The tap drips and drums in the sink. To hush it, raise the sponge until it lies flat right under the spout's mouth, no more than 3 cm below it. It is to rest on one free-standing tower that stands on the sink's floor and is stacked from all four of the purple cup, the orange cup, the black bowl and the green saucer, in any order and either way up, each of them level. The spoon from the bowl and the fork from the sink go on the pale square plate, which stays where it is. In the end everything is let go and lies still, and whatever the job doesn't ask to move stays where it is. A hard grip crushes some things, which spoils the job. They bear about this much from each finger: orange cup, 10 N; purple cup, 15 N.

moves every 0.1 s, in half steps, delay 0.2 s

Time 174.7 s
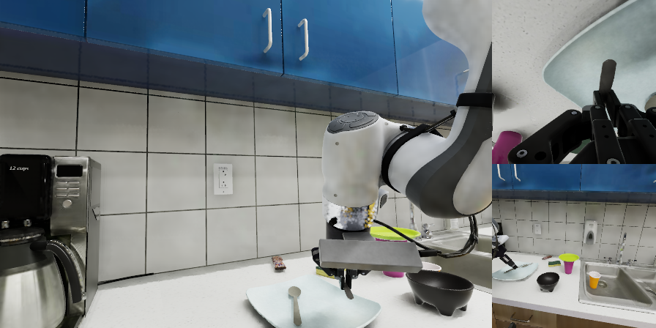C495 R550553377511587549401505515011e595414289

R442532539501504510490
R445524538501504510490
R448518540501504510490
R453512540501504510490
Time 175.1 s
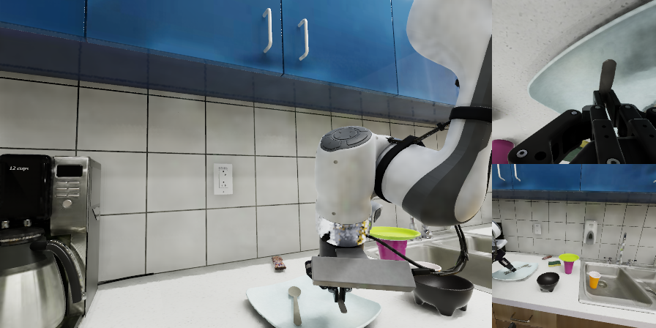C495 R547559376511586549401504515011e597415300

R455508539501504510490
R460508540502504508490
R462508541502504508490
R464508540502504508490
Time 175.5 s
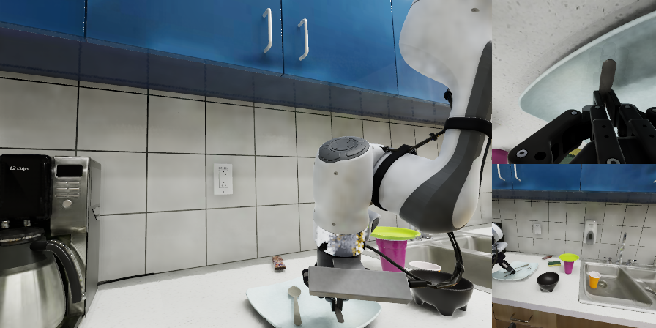C495 R546563376510587548401503515011e599417307

R464502540502504508490e501516544
R466498541503506506490
R466492541503506506490
R466490541503504506490
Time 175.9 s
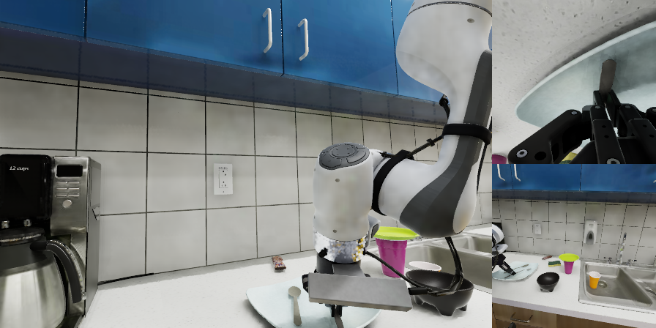C495 R546565376510587548401503515011e599418309

R469490540503504506490
R469490540503504506490
R474492536502504505490
R479496525
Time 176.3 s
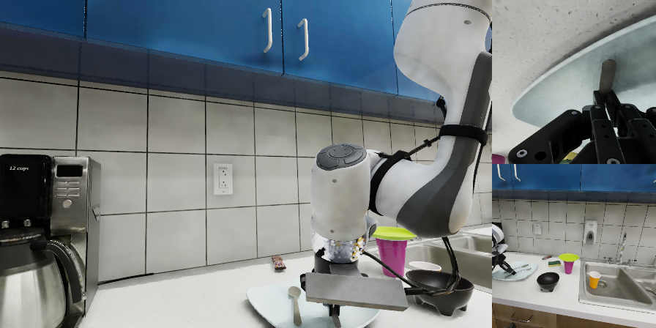C495 R544564378510587549401502515011e599418311

R488498514
R494500506
hold
R502498496
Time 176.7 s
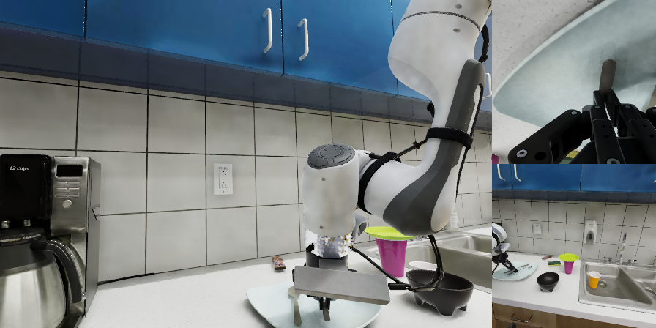C495 R541564382508587549401500517011e599420314

R504496497
R504496497
R504496497
R505496498
R505496498
R505496498
R505496498
R504496497
R504498497
R504498497
